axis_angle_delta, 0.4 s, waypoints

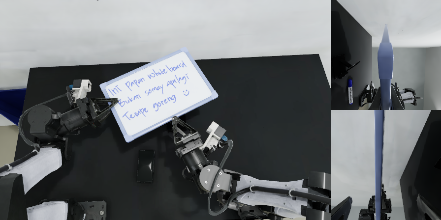R 229 -23 186, 91 40 -3, -1 -4 -100, 92. L 305 153 196, 39 -92 -1, 1 0 100, 10. Camera 55 17 807, 34 -2 -94, -5 -100 0

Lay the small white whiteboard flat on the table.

right position: 0.4 0.5 0.9; rotation: 0.94 -0.33 -0.07 1.1
left position: -0.1 0.0 0.0; rotation: 0.43 -0.47 -0.77 0.3; gripper: 0.0
